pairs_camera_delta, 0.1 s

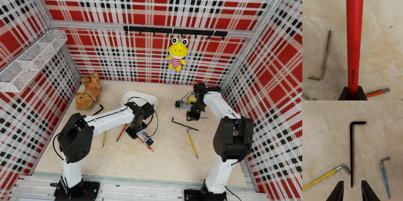R 227 103 820, -18 56 81, 36 -72 59, 28. L -80 199 777, -4 63 78, -70 54 -47, 12. Camera 802, 3 -63 -78

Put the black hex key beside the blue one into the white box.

R: rotation rx=+0.1 ry=+0.0 rz=+0.0 | L: position x=+1 y=-1 z=+0 rotation rx=-0.2 ry=+0.2 rz=-0.1 grip=-12
